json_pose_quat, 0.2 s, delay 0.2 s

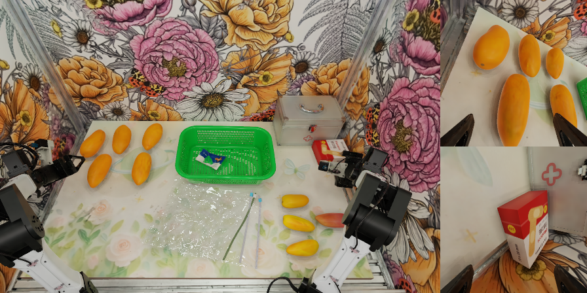R 456 -526 74, 77 0 -64, 63 -17 76, 89. L 438 470 122, 80 -27 -53, 2 -87 49, 89. Camera -136 -47 878, 65 -2 -76, -1 -100 1
{"right": {"position": [0.456, -0.526, 0.074], "rotation": [0.273, 0.694, 0.582, 0.324], "gripper": 0.089}, "left": {"position": [0.438, 0.470, 0.122], "rotation": [0.221, 0.865, 0.124, 0.433], "gripper": 0.089}}

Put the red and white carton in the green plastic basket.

{"right": {"position": [0.471, -0.557, 0.069], "rotation": [0.345, 0.663, 0.582, 0.321], "gripper": 0.090}, "left": {"gripper": 0.088}}
